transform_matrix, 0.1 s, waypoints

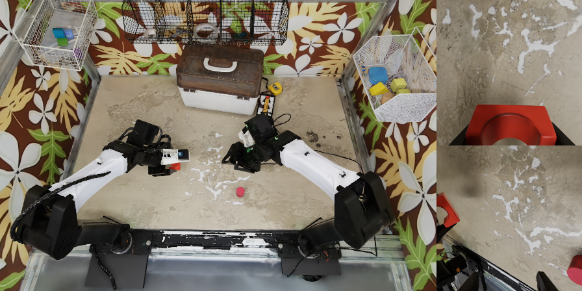R 236 -51 130, 5 63 -77, -9 -77 -63, 52. L 259 151 93, 28 -43 -86, -96 -5 -28, 60. Camera -134 -34 925, 48 3 -87, 2 -100 -2
right matrix: 0.995 -0.090 0.051 0.236 -0.103 -0.768 0.632 -0.051 -0.018 -0.634 -0.773 0.130; gripper: 0.052
left matrix: -0.077 -0.958 0.275 0.259 -0.901 -0.051 -0.430 0.151 0.426 -0.281 -0.860 0.093; gripper: 0.060

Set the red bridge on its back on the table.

right matrix: 0.989 0.034 -0.141 0.207 0.076 -0.950 0.302 -0.072 -0.124 -0.309 -0.943 0.100; gripper: 0.053
left matrix: -0.252 -0.965 0.078 0.234 -0.958 0.237 -0.163 0.172 0.139 -0.116 -0.983 0.067; gripper: 0.019
